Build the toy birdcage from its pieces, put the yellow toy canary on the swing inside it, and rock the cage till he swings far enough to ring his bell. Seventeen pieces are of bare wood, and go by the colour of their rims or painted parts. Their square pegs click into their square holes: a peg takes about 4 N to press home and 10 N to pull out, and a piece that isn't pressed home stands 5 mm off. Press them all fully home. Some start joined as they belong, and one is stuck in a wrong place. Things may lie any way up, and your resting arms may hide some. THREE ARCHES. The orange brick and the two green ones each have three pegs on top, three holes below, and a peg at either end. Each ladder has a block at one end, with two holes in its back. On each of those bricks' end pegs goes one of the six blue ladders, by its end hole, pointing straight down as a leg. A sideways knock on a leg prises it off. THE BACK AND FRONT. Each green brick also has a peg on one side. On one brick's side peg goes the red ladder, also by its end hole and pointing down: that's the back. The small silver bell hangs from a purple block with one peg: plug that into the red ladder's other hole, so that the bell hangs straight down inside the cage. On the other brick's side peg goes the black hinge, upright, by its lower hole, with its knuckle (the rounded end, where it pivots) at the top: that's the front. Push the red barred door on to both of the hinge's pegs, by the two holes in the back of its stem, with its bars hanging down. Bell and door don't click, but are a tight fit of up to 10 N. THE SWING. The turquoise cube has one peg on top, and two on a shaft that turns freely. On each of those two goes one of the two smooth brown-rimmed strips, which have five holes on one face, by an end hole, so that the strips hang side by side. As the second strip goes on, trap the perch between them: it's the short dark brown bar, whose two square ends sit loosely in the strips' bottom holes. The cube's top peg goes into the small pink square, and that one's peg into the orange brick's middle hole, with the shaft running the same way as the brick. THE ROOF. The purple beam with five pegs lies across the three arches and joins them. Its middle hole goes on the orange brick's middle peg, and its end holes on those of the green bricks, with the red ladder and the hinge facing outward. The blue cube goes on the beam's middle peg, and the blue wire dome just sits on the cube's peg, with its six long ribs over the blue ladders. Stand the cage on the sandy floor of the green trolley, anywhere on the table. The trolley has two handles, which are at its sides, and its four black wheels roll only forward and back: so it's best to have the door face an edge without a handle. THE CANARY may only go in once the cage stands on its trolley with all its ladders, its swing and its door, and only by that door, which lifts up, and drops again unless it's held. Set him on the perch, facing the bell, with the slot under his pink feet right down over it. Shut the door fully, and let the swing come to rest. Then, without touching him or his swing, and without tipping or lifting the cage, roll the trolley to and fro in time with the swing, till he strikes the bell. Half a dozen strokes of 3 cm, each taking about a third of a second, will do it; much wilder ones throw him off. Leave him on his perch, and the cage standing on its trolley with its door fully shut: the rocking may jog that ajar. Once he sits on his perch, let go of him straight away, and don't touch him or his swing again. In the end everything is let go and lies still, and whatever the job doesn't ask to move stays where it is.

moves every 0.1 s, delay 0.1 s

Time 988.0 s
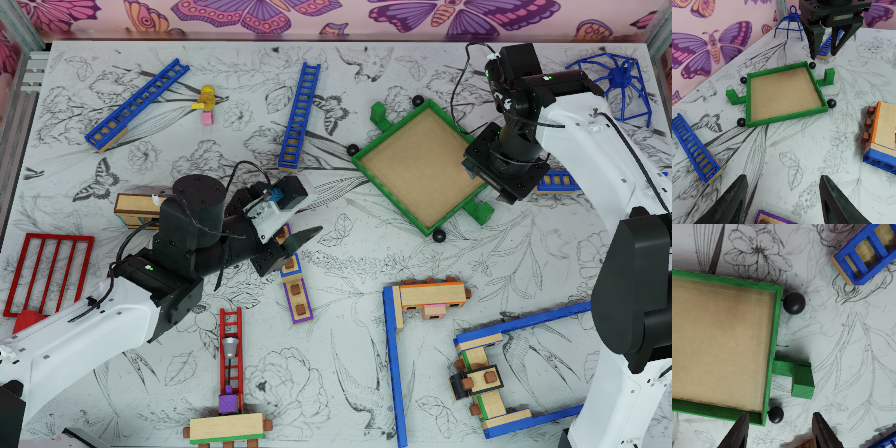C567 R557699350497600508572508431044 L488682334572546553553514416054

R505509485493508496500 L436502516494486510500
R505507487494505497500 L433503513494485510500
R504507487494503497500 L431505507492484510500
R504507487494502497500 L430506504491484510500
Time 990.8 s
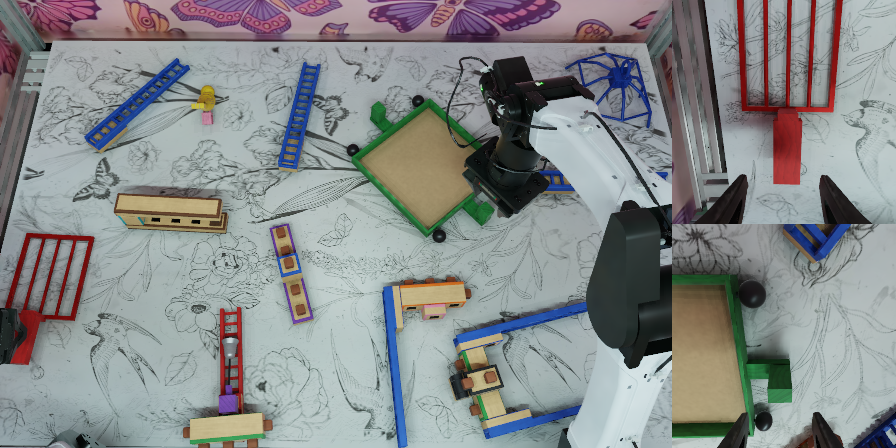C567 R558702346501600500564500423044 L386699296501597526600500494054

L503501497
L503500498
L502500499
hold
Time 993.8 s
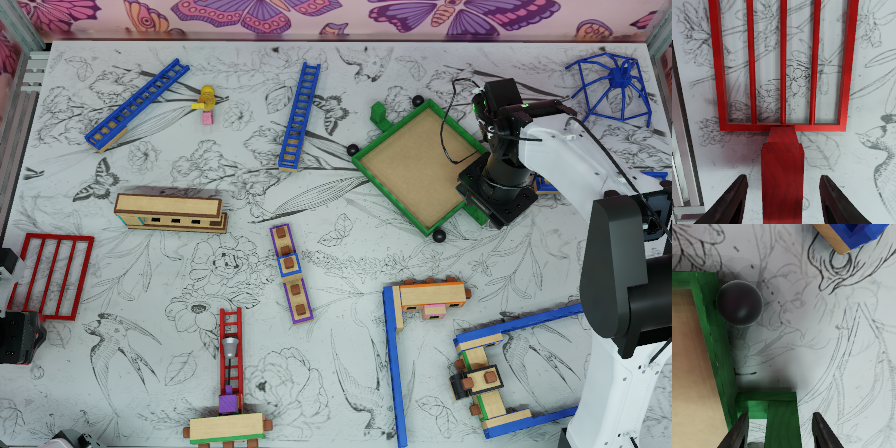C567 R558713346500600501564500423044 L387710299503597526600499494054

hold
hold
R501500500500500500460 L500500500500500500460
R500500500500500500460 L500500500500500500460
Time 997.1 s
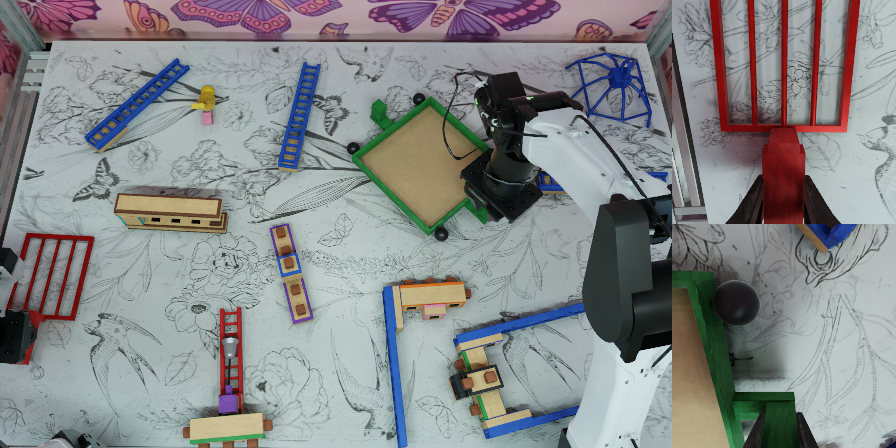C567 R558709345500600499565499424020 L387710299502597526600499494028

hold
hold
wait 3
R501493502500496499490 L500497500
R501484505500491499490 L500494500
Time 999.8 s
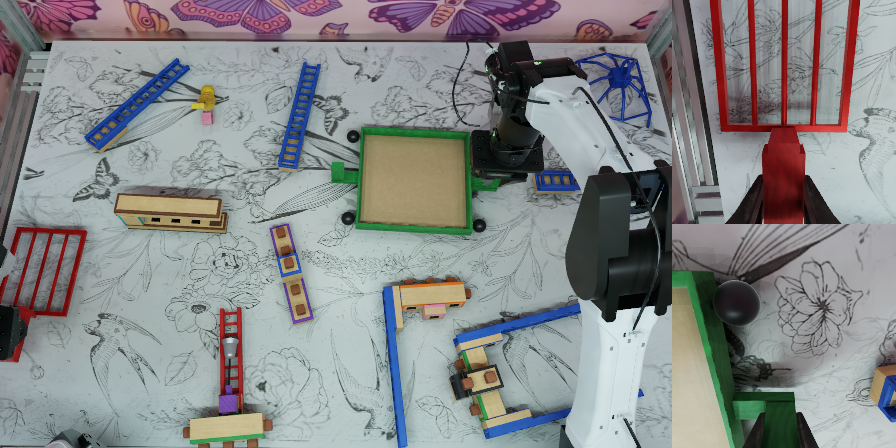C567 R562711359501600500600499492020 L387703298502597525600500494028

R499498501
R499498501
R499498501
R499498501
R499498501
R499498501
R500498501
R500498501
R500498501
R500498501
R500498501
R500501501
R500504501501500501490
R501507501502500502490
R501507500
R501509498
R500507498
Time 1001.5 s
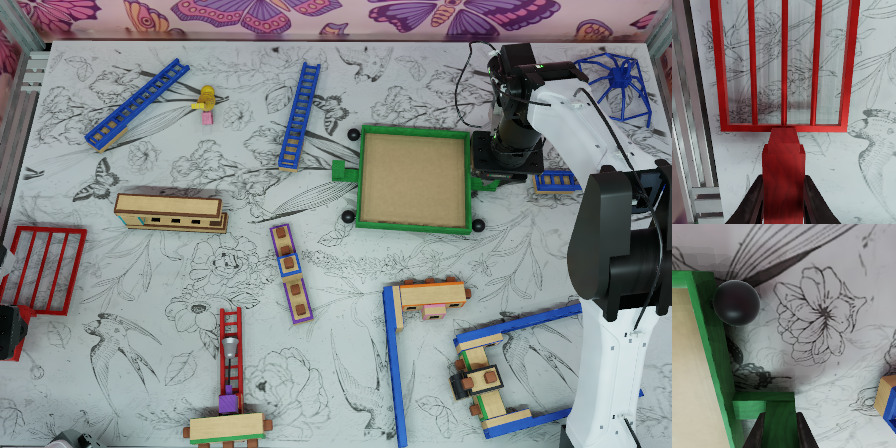C567 R563712360499600501600501492020 L387703299502597526600500494028

R499506498
R499505497
R499503497
R499503497
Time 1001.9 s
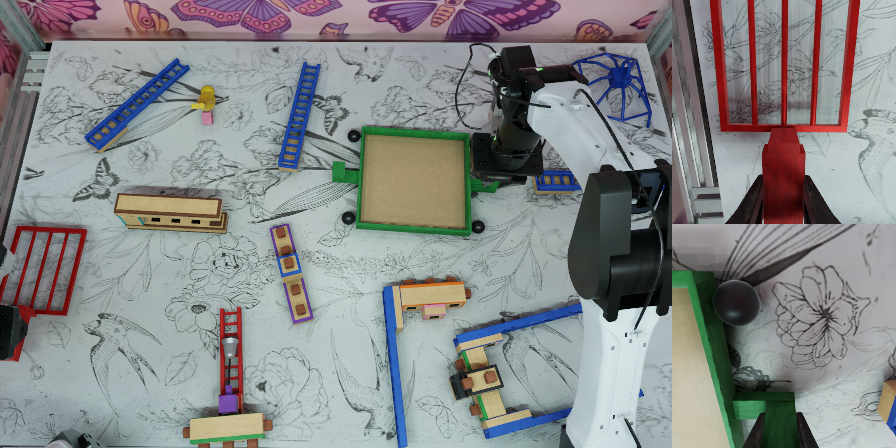C567 R563713360499600501600501492020 L387703299502597526600500494028

R499503497
R499503497
R500503497
R500503498
R501502500
R501502501
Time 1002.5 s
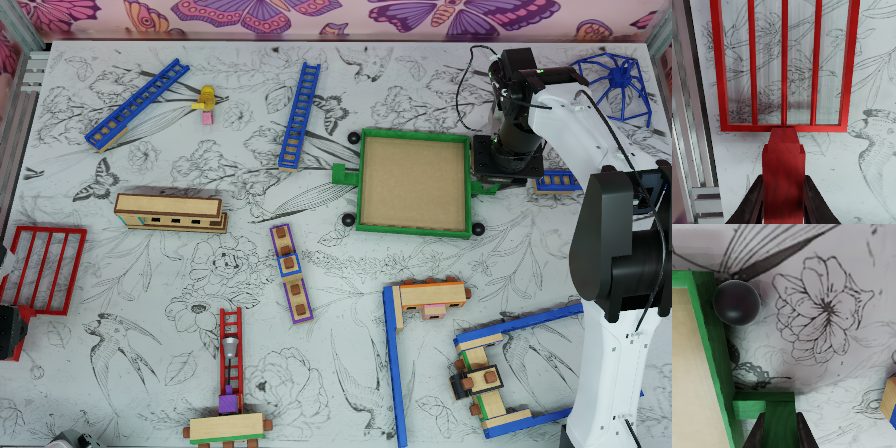C567 R563713358498600500600502492020 L387703299502597526600500494028

R501502502
R501502501
R501502501
R501502502
R501502501
R501502501
R501502502
R501502501500500499525
R500502501500500499525
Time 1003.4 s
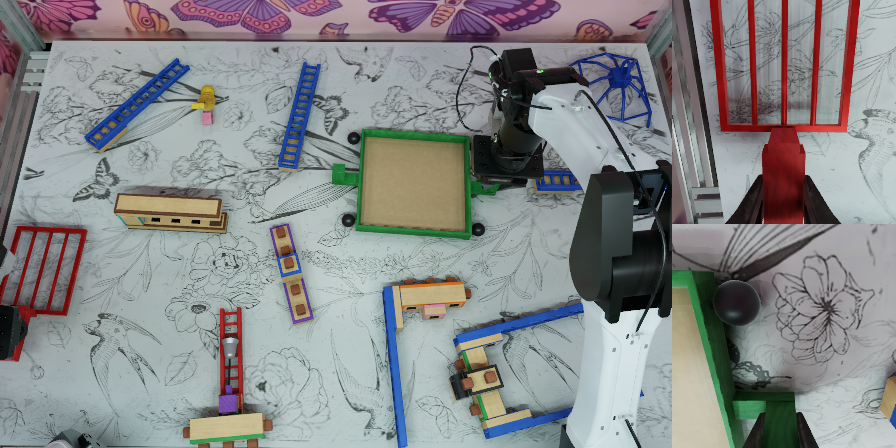C567 R563713359498600501600502492021 L387703299502597526600499494028

R501502501499500499521
R502501495497500499500
R502501493496500499500
R501500494496500499500
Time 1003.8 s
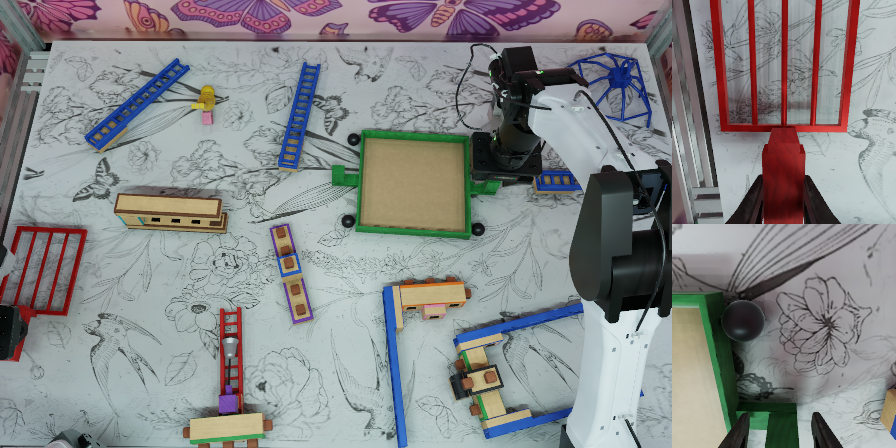C567 R562714361498600504600503492043 L387703299502597526600499494028

R500500494496500500500
R501500496
R500498499
hold
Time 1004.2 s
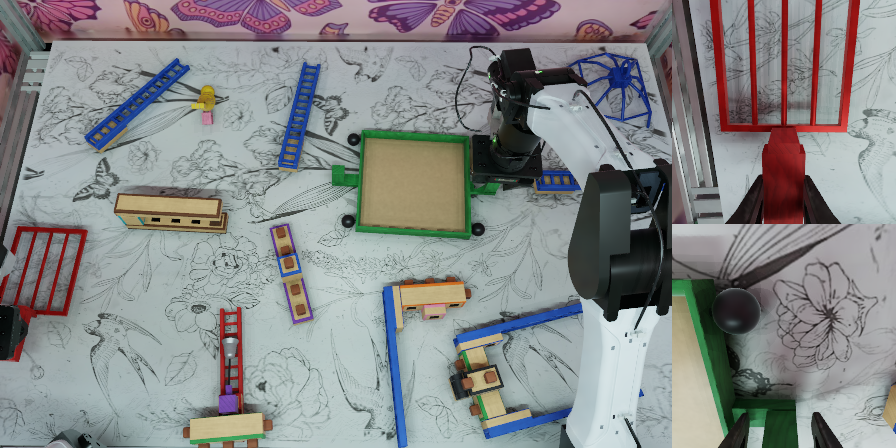C567 R562714359498600501600502492043 L387703299502597526600499494028

R499498501
hold
hold
hold
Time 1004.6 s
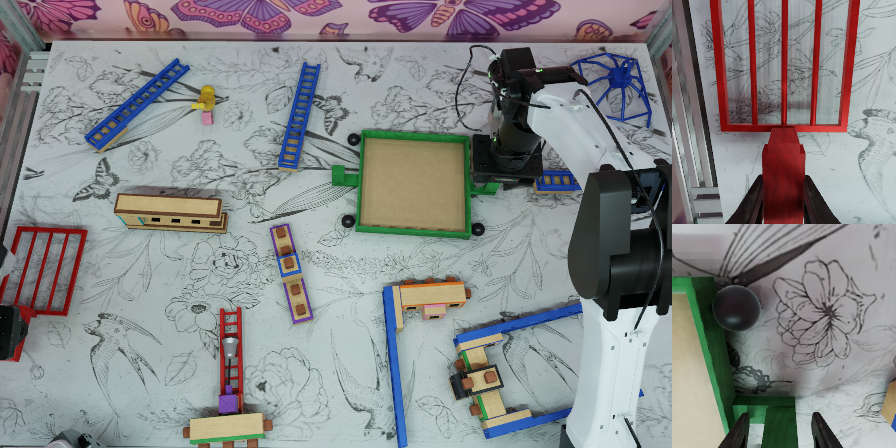C567 R562714359498600500600502492043 L387703299502597526600499494028

R500495501 L504491513502501499490
R500490501 L508481526505501499490
R501480500 L516470542508503497490
R501473498 L520459553510503497490
R506470489499501501500 L528457555510503495490
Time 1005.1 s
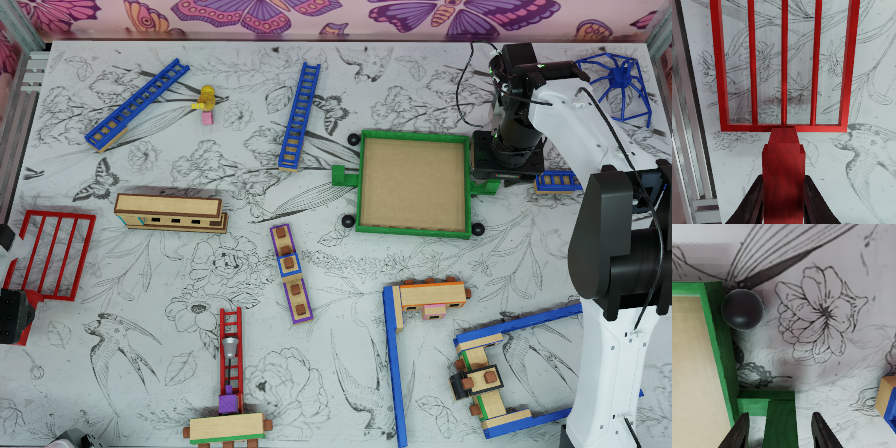C567 R562711360498600500600502492043 L391699306504596529599499490028

R511468481497502502500 L535458553508504493490
R519461466496504504500 L543462548506505492490
R525454455495505506500 L547464546504505492490
R529454444494507507500 L552467542503506493490
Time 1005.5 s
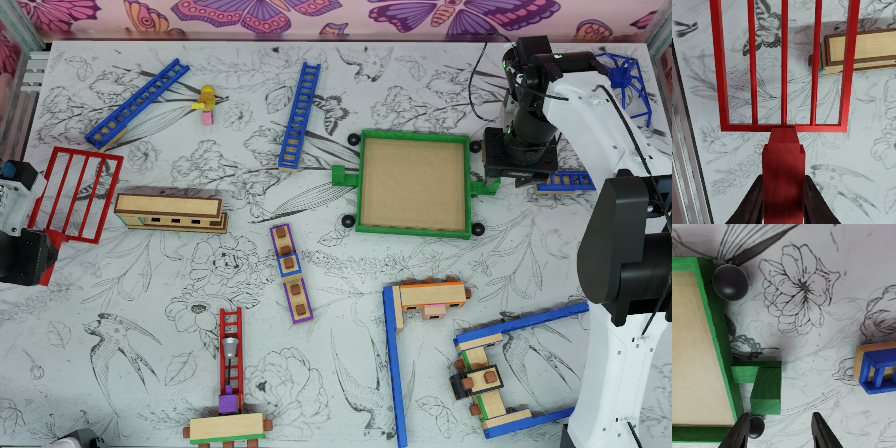C567 R566705355497600497599503489043 L402688323511593536598496480028

R528458440494508508500 L555468539502507493490
R533469439493512508500 L558472534501508494490
R537478441493515508500 L560474531500509495490
R542487444494519507500 L564477526500509496490
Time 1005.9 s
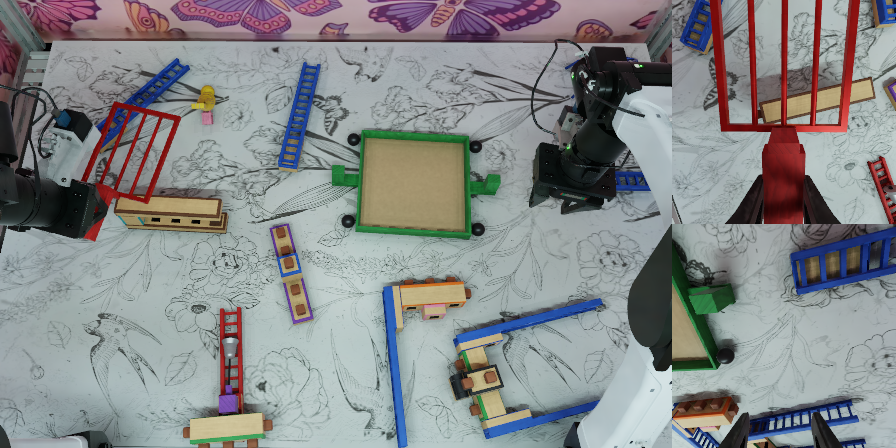C567 R578693338489599492597508477043 L421680335521591536594491468028

R543492445495521507500 L565479523499510497490
R541496445496523506500 L566482517499510498490
R539499446497525505500 L566484514499510500490
R534502449498525504500 L566488509499510501490
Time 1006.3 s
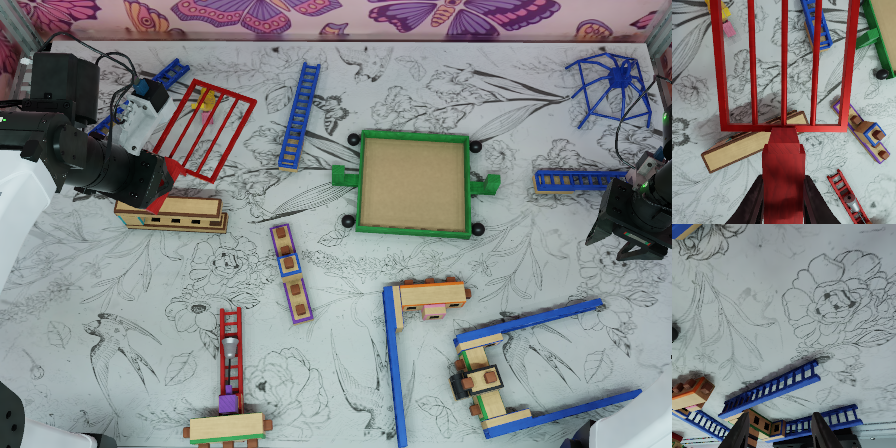C567 R594692320481598489587511452043 L444675342529591530588487454028

R529504453499524504500 L565490506499510502490
R522505462500521503500 L564493502499510503490
R517505468501519502500 L564494499500510504490
R508502482502512500500 L564496494500511505490
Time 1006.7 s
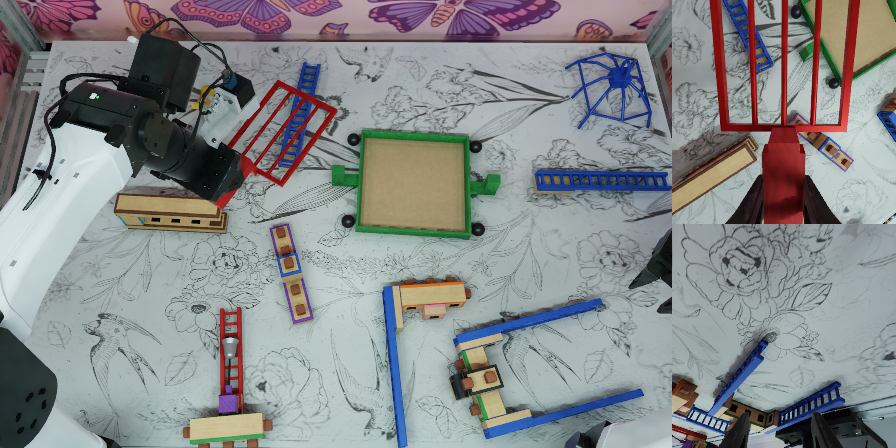C567 R606694305474596490571512431043 L468674342533592522579486441028

R501499492502506500500 L564497491501511505490
R496497499503502499500 L562499486501510505490
R495497499502502500500 L560500483501510505490
R495497499 L559501479502510506490
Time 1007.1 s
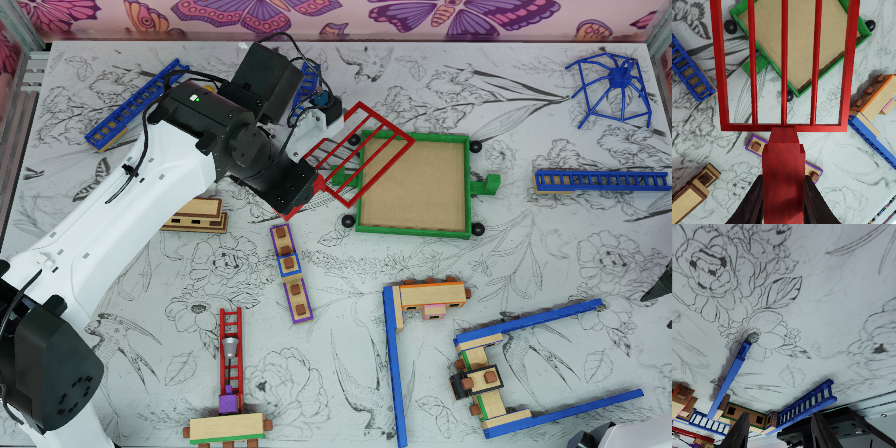C567 R608695301474596492566512426043 L491676336534593515569487428028

R495497499 L558502477503510505490
R496498499 L556503473503510505490
R497499499 L555503470503510505490
R498500499 L553503467504510505490
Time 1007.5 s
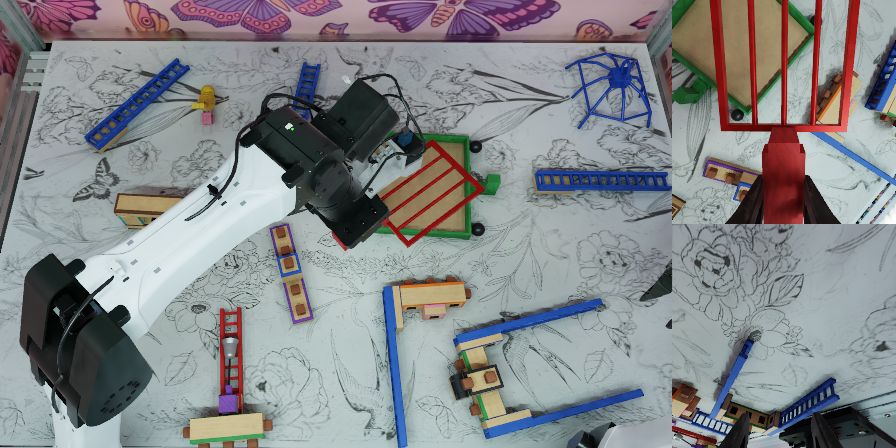C567 R607695301474596494565513425043 L511678325532594509557489419028

L552504464504510505490
L548505460504509505490
L546505459504509504490
L543506456505509504490
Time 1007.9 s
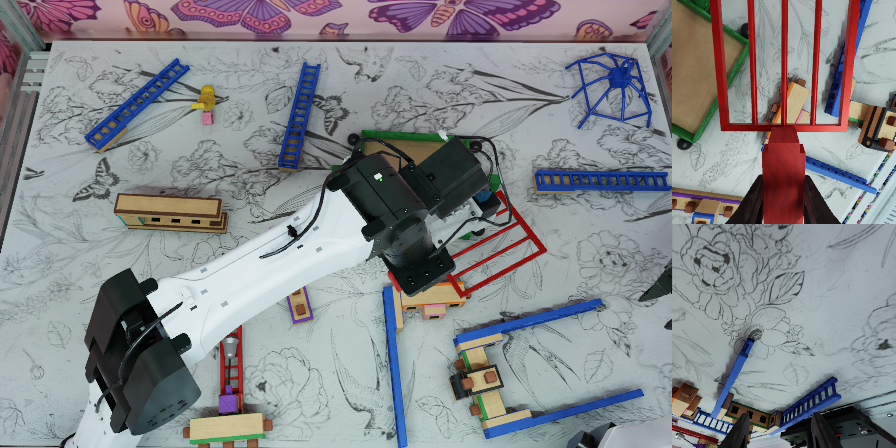C567 R607695301473596494565513425043 L529681310529595506544492411028

L541506454505509504490
L538507452505509503490
L536508450505509503490
L528509457505507503490
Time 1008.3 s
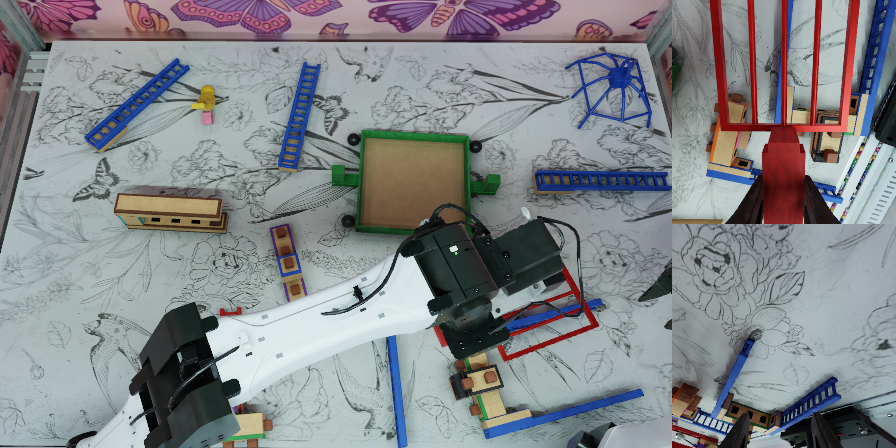C567 R607695301473596494565513425043 L543685292527596502531494405028

L524509464506505502490
L513513483505502501490
L507517498505499500490
L504513508505497499490
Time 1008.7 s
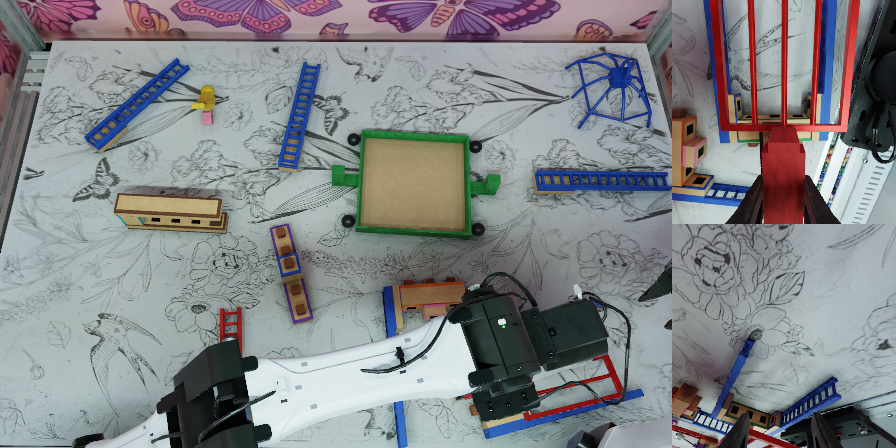C567 R607695301473596494565513425043 L549690277524597501522495403028

L503506511505497499490
L505497511505497497490
L506494510505497497490
L504495510504497498490
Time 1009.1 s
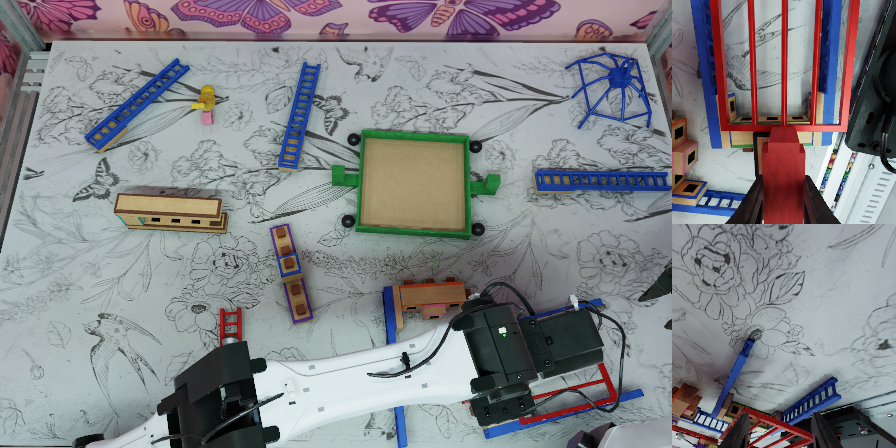C567 R607695301473596494565513425043 L549694277524597501522496403028

L502495509504498499490
L502495508504498499490
L503495507503499498490
L503495505
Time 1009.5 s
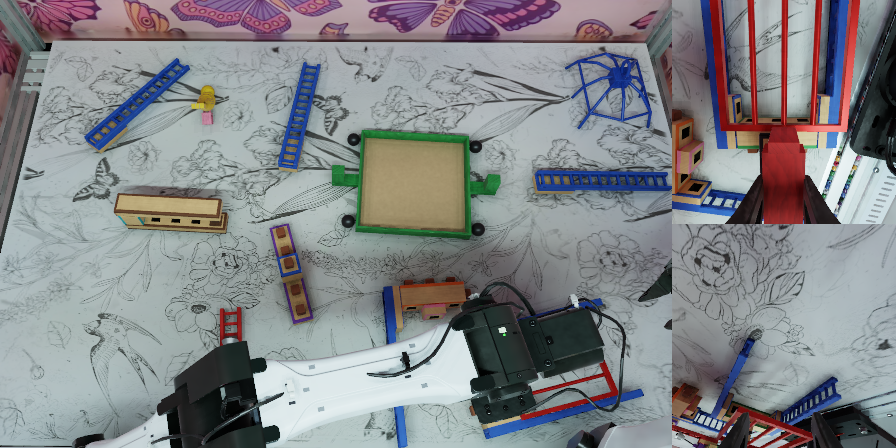C567 R607695301473596494565513425043 L549694278524597504523498403028

L503496503
L502496501
L501497499
L501497499
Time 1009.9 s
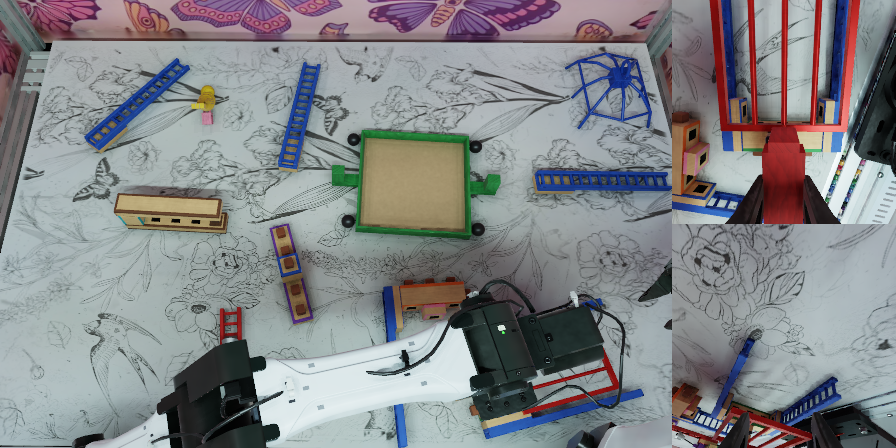C567 R607695301473596494565513425043 L550693280525597506524499403028

L501497499
L500497499
L500497499
L500497499
L500497499
L500497499
L500497499
L500498499
L500501499
L500504500
L500507500
L498510500499500500490
L497513500
L496510500
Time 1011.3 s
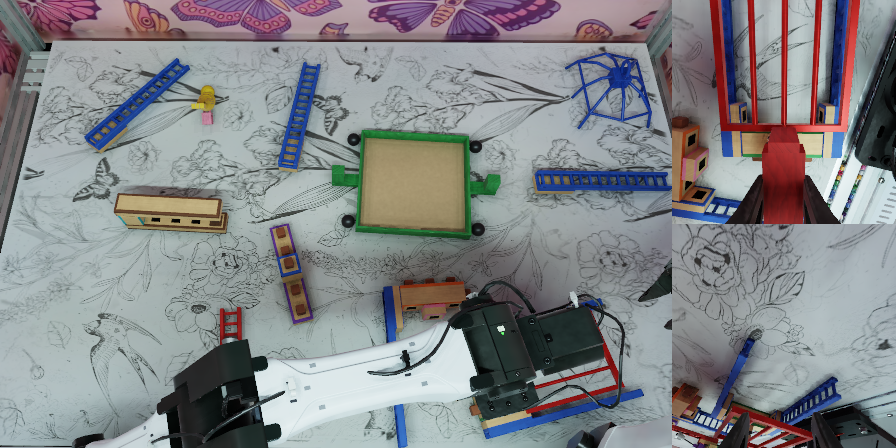C567 R607695301473596494565513425043 L551695280526596506524499403028

L497505501
L497503501
L497503500
L496503500
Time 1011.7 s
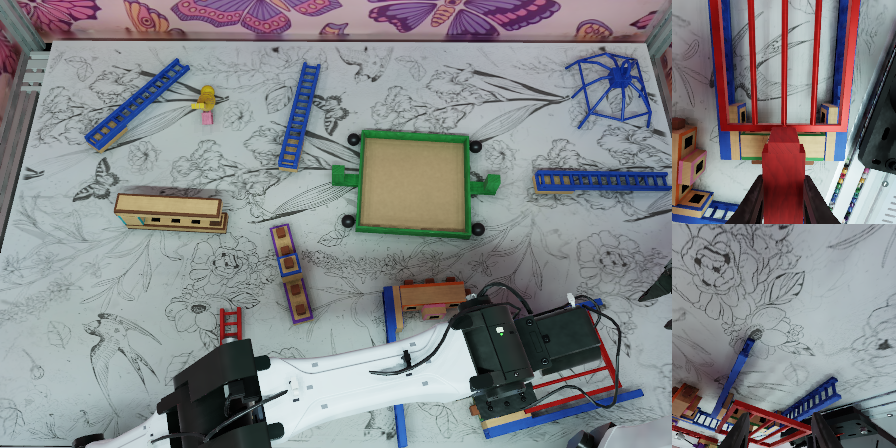C567 R607695301473596494565513425043 L551696280526596506524499403028

L496503500
L496502499
L497501499
hold
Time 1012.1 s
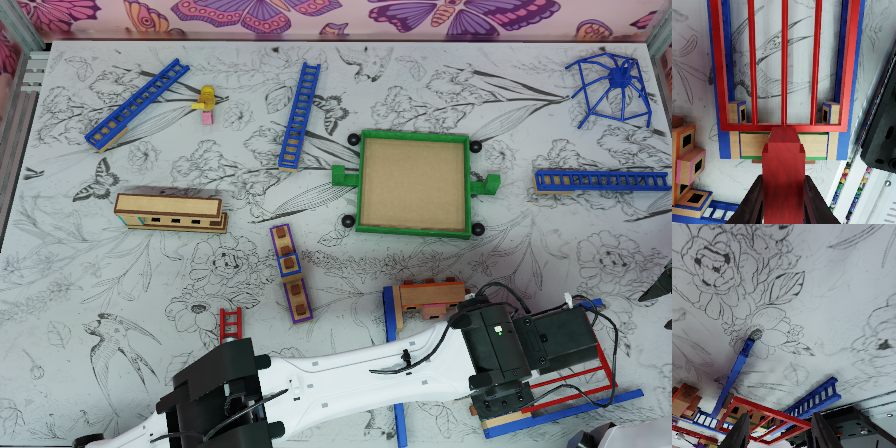C567 R607695301473596494565513425043 L550697280525597506525499403028

hold
hold
hold
hold
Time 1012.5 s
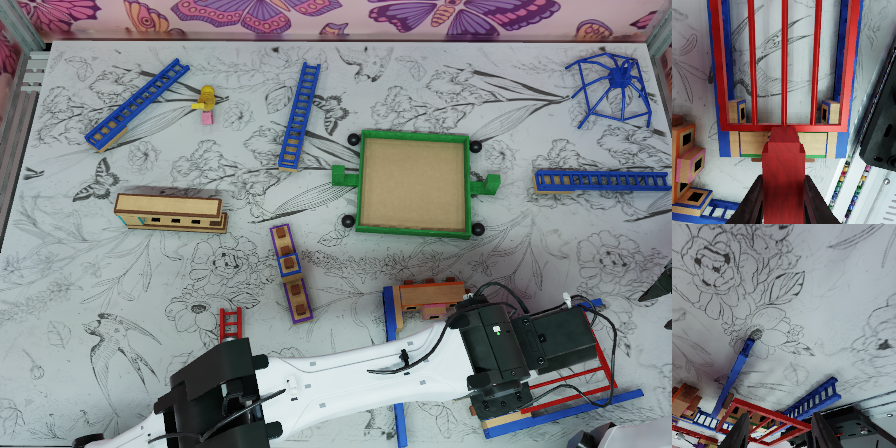C567 R607695301473596494565513425043 L550696280526597505525499403028

hold
L500502500
L500504500
L500504500
L500503500
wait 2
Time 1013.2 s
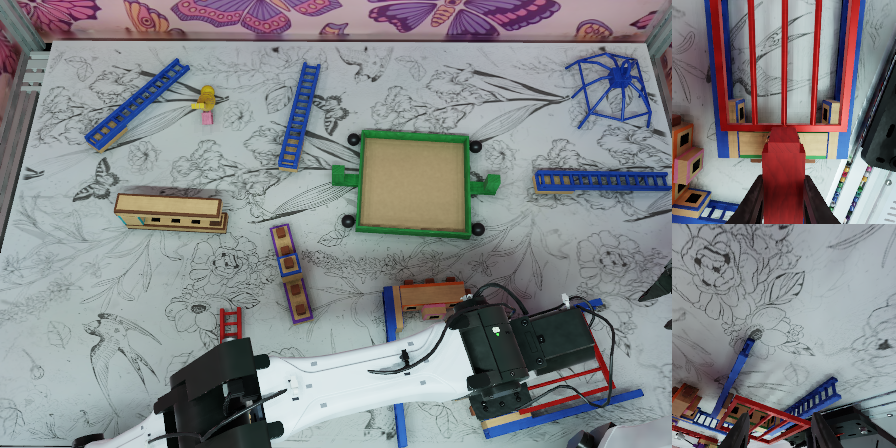C567 R607695301473596494565513425043 L550697280526597505524499403028

hold
hold
L500502500
L500504500
L500504500
L500502500
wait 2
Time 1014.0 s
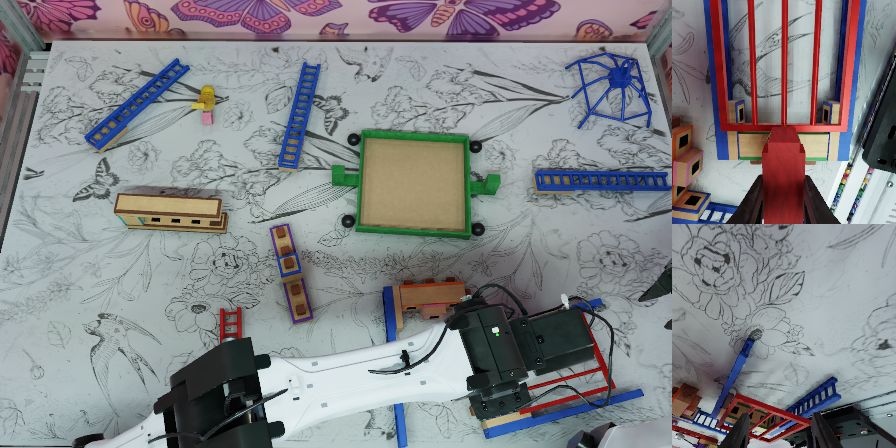C567 R607695301473596494565513425043 L550698280526597505524499403028

L499505499
L498509499500500501490
L492519498499500505490
L487525496498500508490
L483531495497500511490
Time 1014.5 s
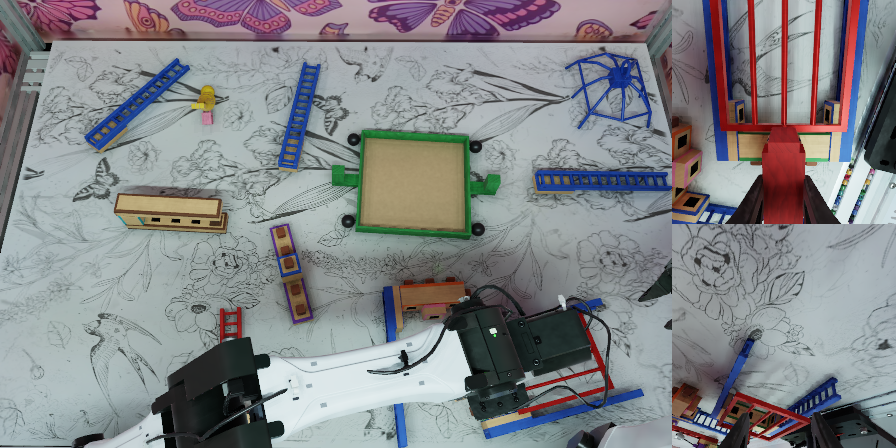C567 R607695301473596494565513425043 L549698280526596506524499403028

L479537494496500514490
L479536494496500514490
L479536494496500514490
L479536494497500514490
L479536494497500514490
L485528496497500511490
L492520497498500506490
L498512499499500503490
L502505500500500500490
L502505500
L502506500
L501506499
L501505500
L501506500
L501506500
L501505500
L502505499
L501505500
L501505500
L501505500
L501505499
L501505500
L501505500500500500508
L501504500
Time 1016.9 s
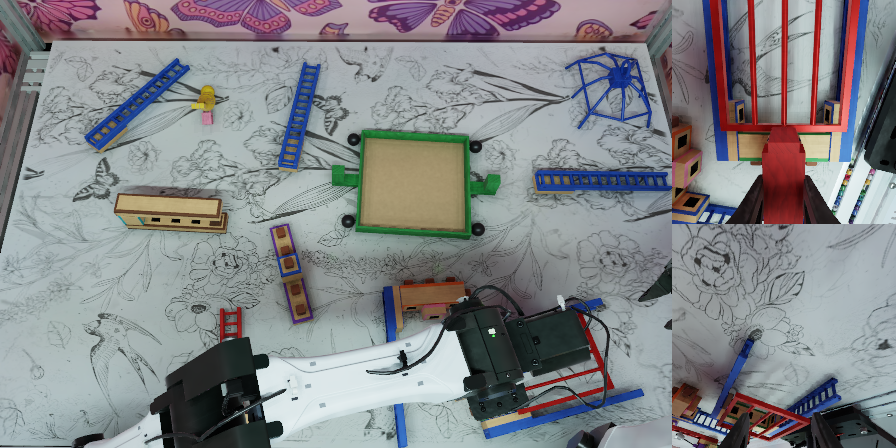C567 R607695301473596494565513425043 L549698280526596506524499403028

L501505500
L500504500
L500504500
L500504500
L500504500
L500504500
L500504500
L500504500
L500504500
L500504500
L500504500
L500504500
L500504500
L500504500
L500504500
L500504500
L499506499500500501500
L497508499499500502500
L491517497499500506500
L485527496498500509500
L481533495497500512500
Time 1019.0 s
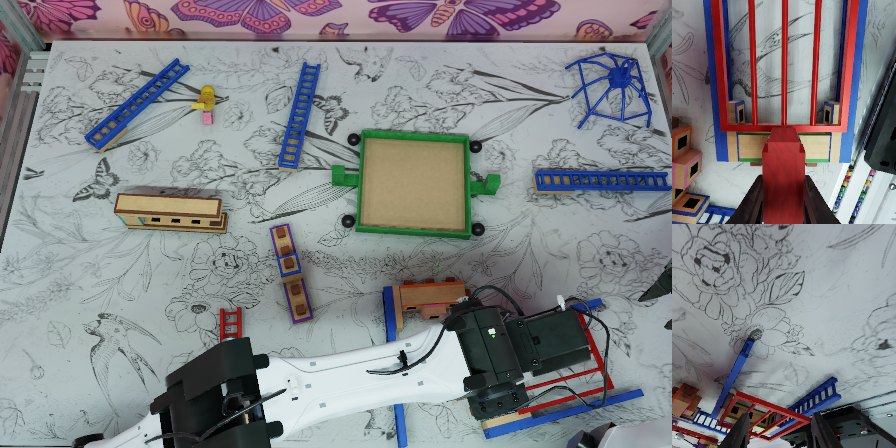C567 R607695301473596494565513425043 L550699280527596506524499403028

L475537495496500515500
L475531495497500514500
L476531494497500514500
L476531494497500514500
L476531494497500514500
L482523496498500511500
L488515498499500507500
L494507499499500504500
L500499501500500500500
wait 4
L499500500500500501523
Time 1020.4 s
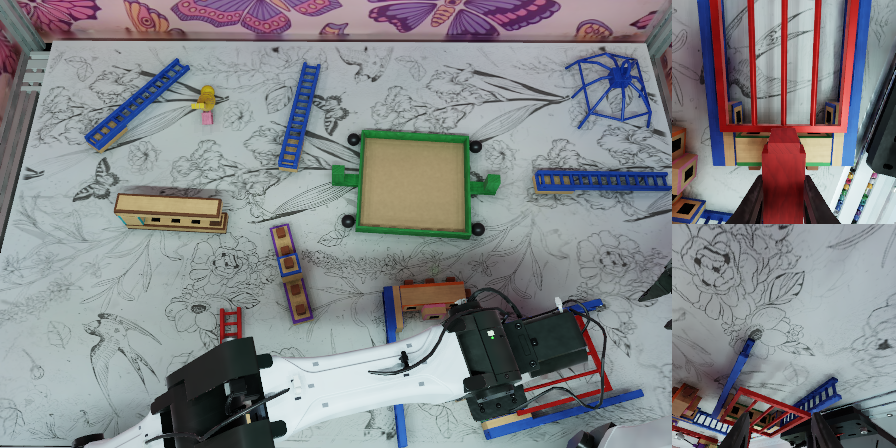C567 R607695301473596494565513425043 L550700280527596505524499403028

L499500500500500501523
L498498500500500501514
L498492500
L499489500
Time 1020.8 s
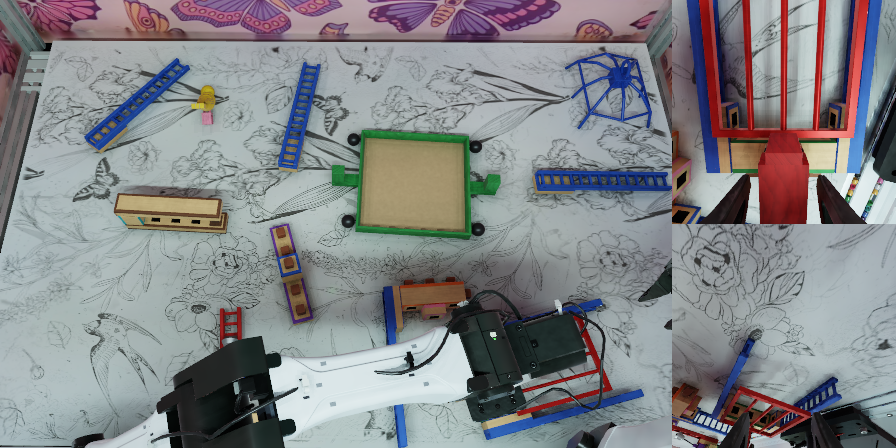C567 R607695301473596494565513425043 L550703280525597505524499403050

L499489500
L499490500
L500489500
L501489501
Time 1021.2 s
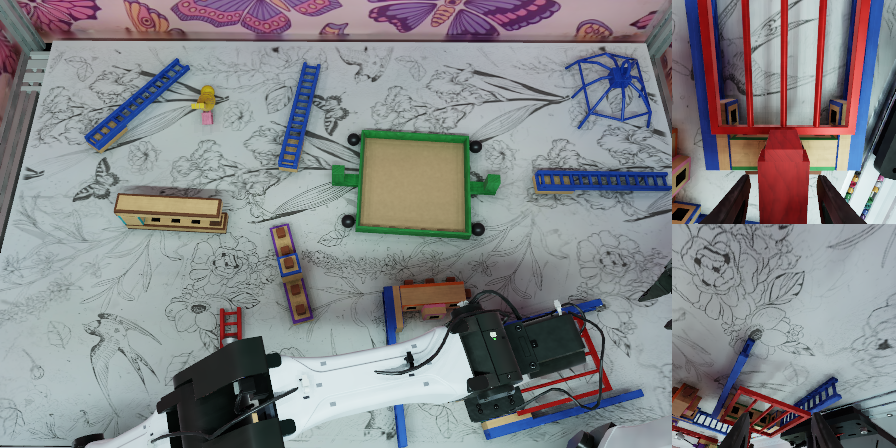C567 R607695301473596494565513425043 L549703280524597504524499403050

L502489501
L503489501501500497500
L503490501501500497500
L502493501
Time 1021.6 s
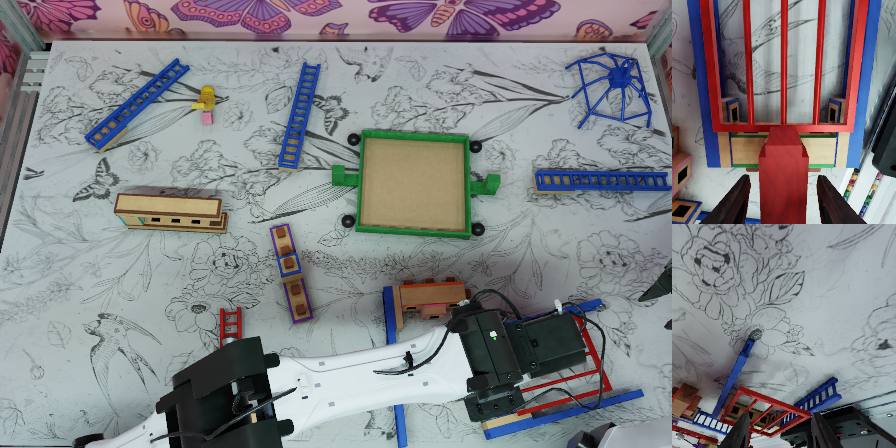C567 R607695301473596494565513425043 L549702280524597505524499403050

L502497501
hold
L501503500
L501503500
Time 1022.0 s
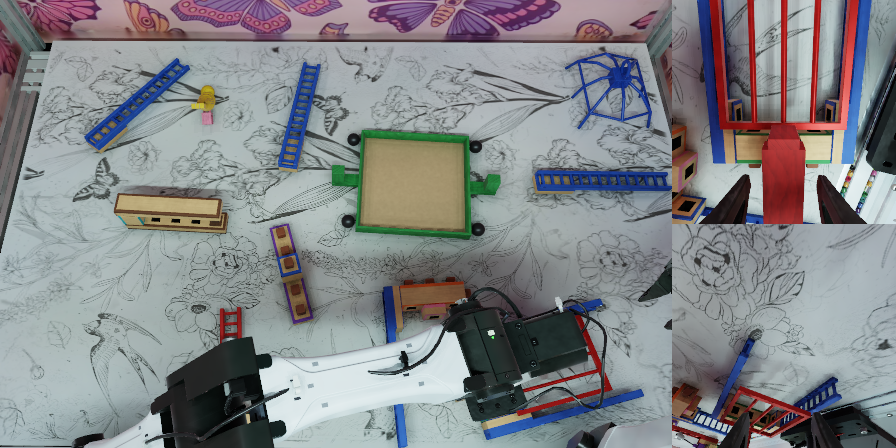C567 R607695301473596494565513425043 L549700280526596505524499403050

L501503500
L500503500
L499503500
L499503500
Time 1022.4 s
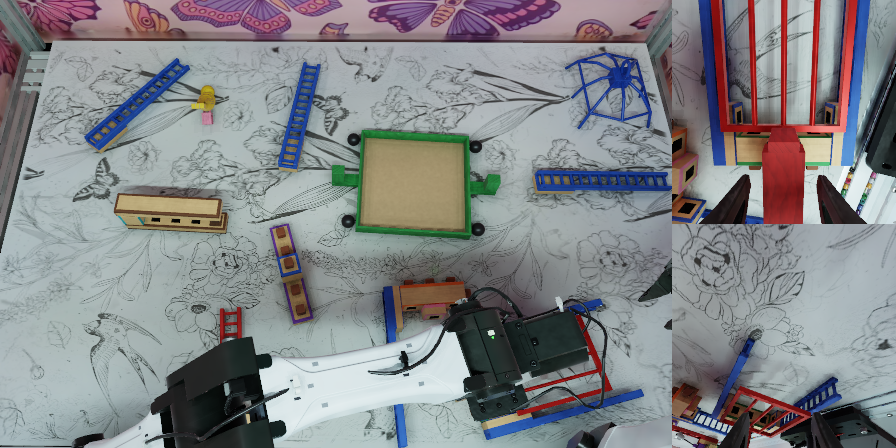C567 R607695301473596494565513425043 L550700280527596505524499403050

L499503499
L498503499
L496496499
L494489499
L489478503501490500500
L484467507502481498500
L480459513503468495500
